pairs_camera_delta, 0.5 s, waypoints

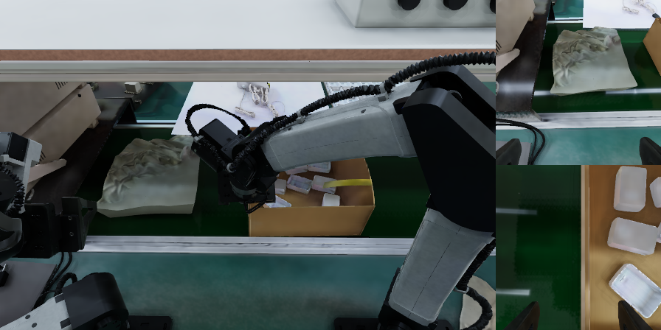R -3 58 643, -1 24 97, 100 -4 2, 65. L -276 62 425, 4 -17 98, 100 2 -3, 94. Camera 559, -1 -73 -68

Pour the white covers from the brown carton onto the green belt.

R: position x=+2 y=+1 z=+4 rotation rx=+0.3 ry=+0.3 rz=-0.1 grip=-1
